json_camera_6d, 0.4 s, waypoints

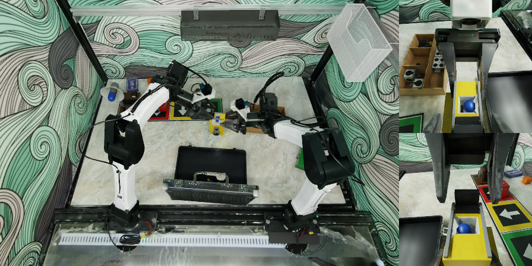R 99 -53 876, -96 1 28, 14 -84 52, 34. L 44 -84 847, 87 37 33, -16 84 -52, 46. Camera 888, -2 -52 -85
{"right": {"position": [0.099, -0.053, 0.876], "rotation": [-0.239, -0.543, -0.805, 0.144, -0.839, 0.524], "gripper": 0.034}, "left": {"position": [0.044, -0.084, 0.847], "rotation": [0.467, -0.395, -0.791, -0.163, 0.841, -0.516], "gripper": 0.046}}

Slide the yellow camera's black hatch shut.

{"right": {"position": [0.099, -0.054, 0.875], "rotation": [-0.239, -0.546, -0.803, 0.144, -0.838, 0.526], "gripper": 0.018}, "left": {"position": [0.044, -0.083, 0.848], "rotation": [0.469, -0.396, -0.789, -0.163, 0.840, -0.518], "gripper": 0.003}}
